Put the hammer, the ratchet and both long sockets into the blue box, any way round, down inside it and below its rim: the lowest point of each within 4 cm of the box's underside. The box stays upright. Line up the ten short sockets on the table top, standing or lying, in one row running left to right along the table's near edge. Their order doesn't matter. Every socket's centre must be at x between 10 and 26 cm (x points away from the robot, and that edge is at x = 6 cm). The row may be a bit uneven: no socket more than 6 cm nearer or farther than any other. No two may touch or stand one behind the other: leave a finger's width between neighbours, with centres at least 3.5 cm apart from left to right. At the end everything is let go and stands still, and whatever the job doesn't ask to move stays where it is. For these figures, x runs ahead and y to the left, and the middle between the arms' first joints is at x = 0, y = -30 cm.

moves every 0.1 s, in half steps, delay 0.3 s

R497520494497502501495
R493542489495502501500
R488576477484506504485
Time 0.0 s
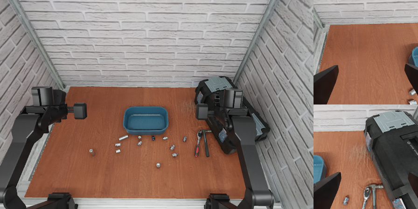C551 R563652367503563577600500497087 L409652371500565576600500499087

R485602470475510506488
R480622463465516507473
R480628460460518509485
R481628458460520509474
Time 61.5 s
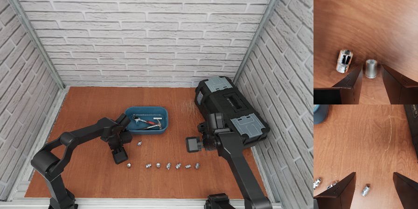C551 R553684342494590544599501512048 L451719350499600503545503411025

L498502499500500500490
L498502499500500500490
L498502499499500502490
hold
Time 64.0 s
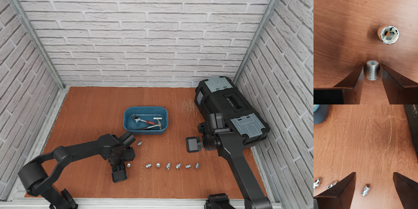C551 R553684342494590544599501512048 L455720330499600503529503404023

L498464508
L489452547500508500500
L481450584502516501500
L477458610502524501507
L475468613502528501507
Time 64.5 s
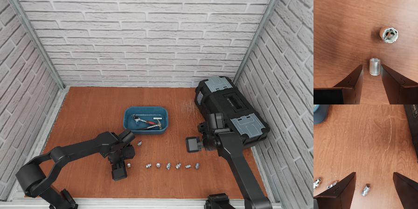C551 R553684342494590544599501512048 L455715333500600504529503404023

L480480588502520501500
L487488562500512500500
L495498527
L497500510
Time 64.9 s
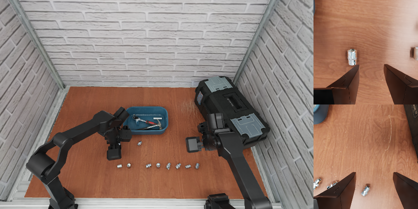C551 R553684342494590544599501512048 L450708353500600504513504401031

hold
hold
hold
hold
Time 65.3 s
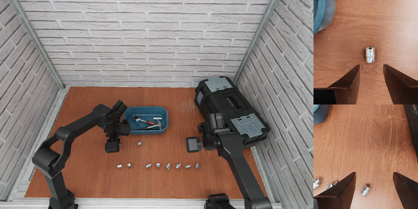C551 R553684342494590544599501512048 L449707359500600504510503401030

L500518500499498502500
L501536503496498502500
L501546503496498502500
L502546501497498501500
L502538501
L502530501
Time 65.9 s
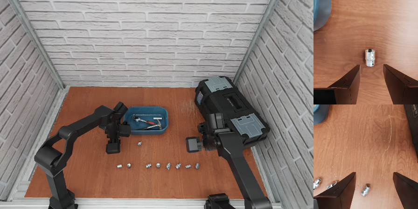C551 R553684342494590544599501512048 L449712358500600502511502401030

L500518500
L500514500
L500508500500500500470
L500506500499500502470
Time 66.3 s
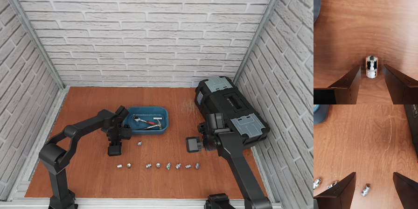C551 R553684342494590544599501512048 L449718359499600501511501401030

L500502500499500502485
L500500500500500500489
L500500500500500500489
L500500500500500500489
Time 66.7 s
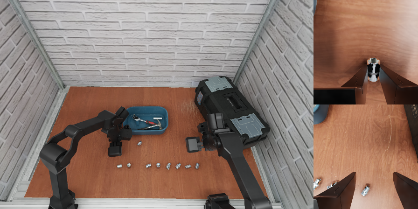C551 R553684342494590544599501512048 L449720359499600501512501401012

L500484496
L498468492
L490460454500504500490
L482464417500506500490
L475484392500512500490
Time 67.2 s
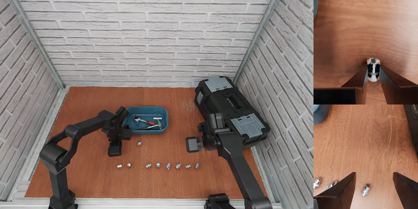C551 R553684342494590544599501512048 L449718358499600501512501401012

L473498389500514500490
L480516409499510502490
L487526436500506500490
L494530471
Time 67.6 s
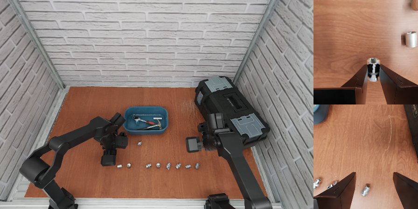C551 R553684342494590544599501512048 L446712342499600501506501400012

L497530489
L500522500
L500518500
L500510500500500500514
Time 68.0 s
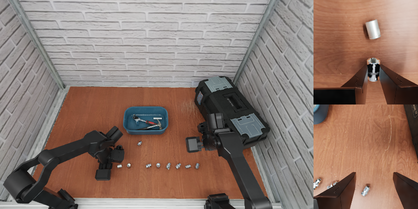C551 R553684342494590544599501512048 L443717331499600501502501400012

L500504500500500500514
L498500499500500500513
hold
hold
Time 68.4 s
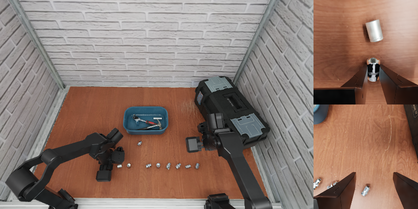C551 R553684342494590544599501512048 L443720331499600501502501400020

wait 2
L505484503
L509466505
L542456534509478489500
L570456558518456478500
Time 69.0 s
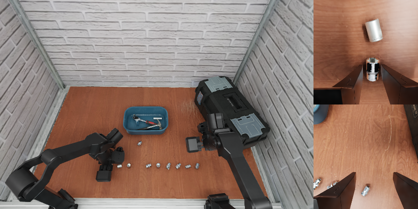C551 R553684342494590544599501512048 L443720331499600501502501400024

L591462575522434462505
L592472573523422453505
L590480572517424447500
L591482570514430445500
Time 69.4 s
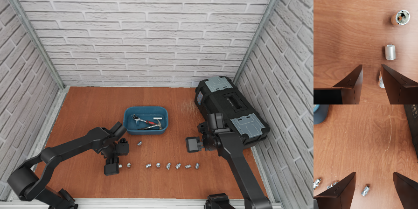C551 R553684342494590544599501512048 L451713337505600507516507402024

L569486557508452463500
L553492541504474477500
L526494522503490490500
L508500507
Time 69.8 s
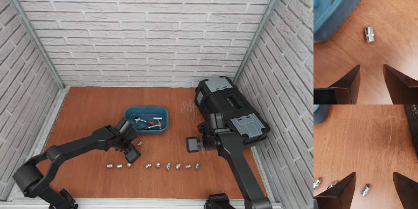C551 R553684342494590544599501512048 L471709353529590532569504427029

hold
hold
hold
hold
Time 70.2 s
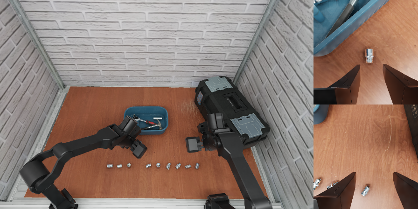C551 R553684342494590544599501512048 L475708357532588536575500433029

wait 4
L506514506
L512530514501498498500
L517538519
L517538519
L512530514
L513524510
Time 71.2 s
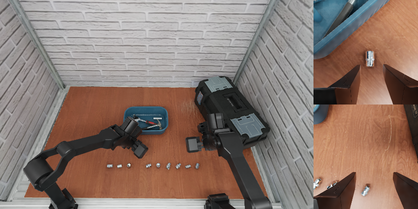C551 R553684342494590544599501512048 L476711358532588536575500433029

L508514510
L505512508
L502506504501498498471
L502502501501498498471
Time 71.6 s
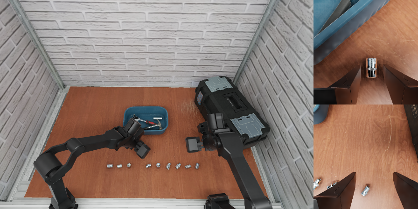C551 R553684342494590544599501512048 L479718360532588536575500434029

L500502500500500500486
L500502500500500500491
L503500499500500500491
L503500499500500500491
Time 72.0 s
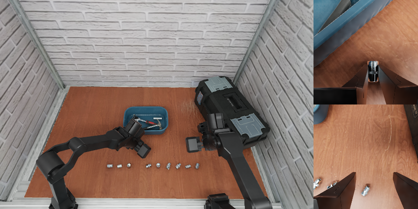C551 R553684342494590544599501512048 L479719361532587537576500434011

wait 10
L496484495
L494470487
L496464456498522503491
L498464429498542508491
L500476414498564508491
L504486414497576505491
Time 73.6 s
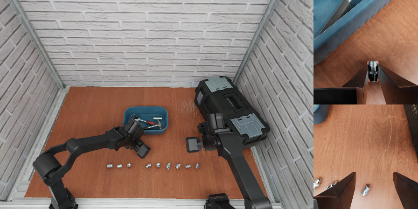C551 R553684342494590544599501512048 L479716359532587536575500433011

L506500415500580500491
L506506415503578495491
L504520430503556495491
L505528449503536495491
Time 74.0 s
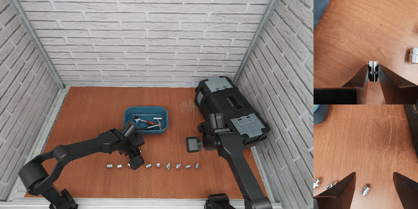C551 R553684342494590544599501512048 L479711343541589518539500408011

L504530474501516498491
L502526492501506498491
L502518501
L499514502
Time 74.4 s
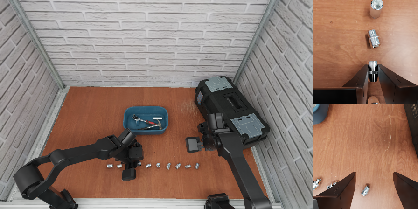C551 R553684342494590544599501512048 L480715331548588503505500400011

L500508500500500500514
L501504498500500500514
L500500500500500500513
hold
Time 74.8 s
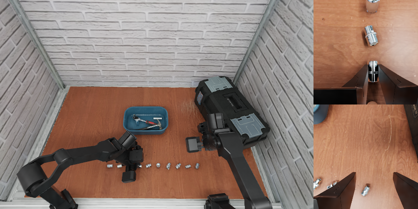C551 R553684342494590544599501512048 L480719330549587502503501400011

hold
hold
hold
hold
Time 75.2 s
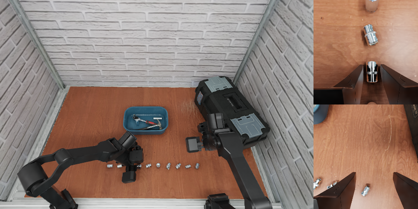C551 R553684342494590544599501512048 L480719330548587502503501400023

L490484501
L481466500
L444448511497480505505
L411440517491462511505
L385438525489434514511
L377440527488418516509
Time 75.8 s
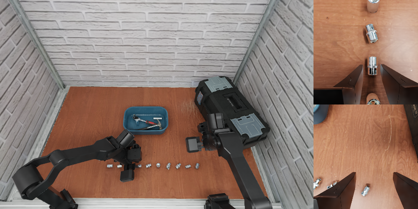C551 R553684342494590544599501512048 L477715331548588503505501400024

L381444527493408512513
L387450526497408510507
L385450525502408504510
L382450526504408500500
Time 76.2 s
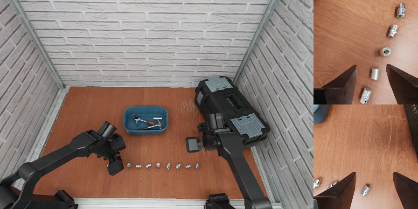C551 R553684342494590544599501512048 L455702336534593517550497413039

L381450525509418496500
L381450527512428495500
L409462520509454496500
L439472513506474497500
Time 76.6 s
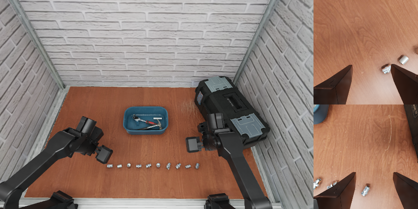C551 R553684342494590544599501512048 L435693340517593532588500453050

L471488506503490499500
L490496501
hold
hold
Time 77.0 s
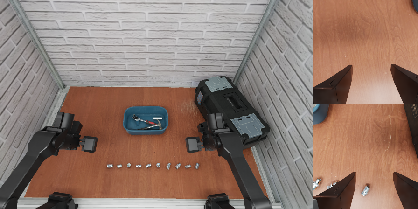C551 R553684342494590544599501512048 L416685345505590543599500489050

hold
hold
hold
hold
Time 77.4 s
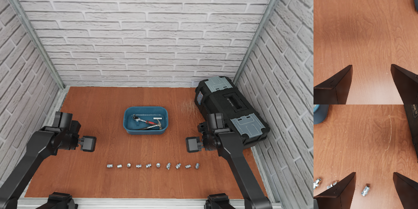C551 R553684342494590544599501512048 L416685345504590543599500489050

hold
hold
hold
hold
